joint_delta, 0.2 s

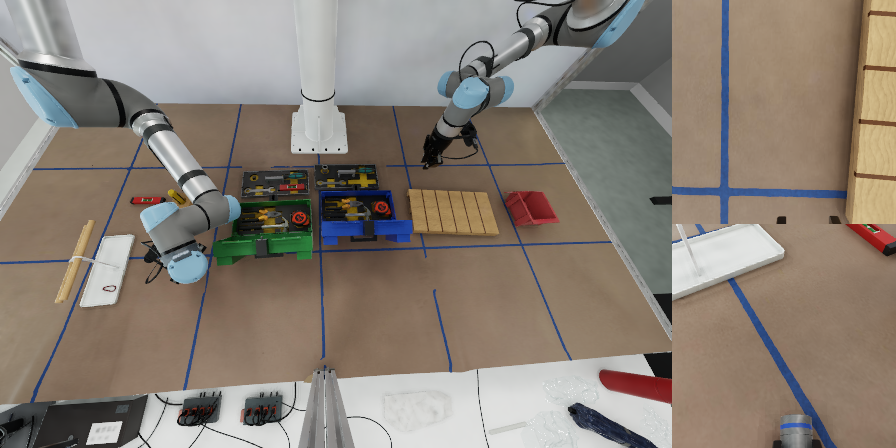R joints 53 -44 57 -108 110 149, 628 -455 33, -28 -49 -83, -87 49 1, 23. L joints -33 -80 -126 -105 -113 -157, 291 419 124, 0 0 -100, 100 0 0, 31. Camera 856 -3 807, -42 7 -91, 6 100 5

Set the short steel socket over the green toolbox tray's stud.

R512455632446497534477 L500500500500500500501
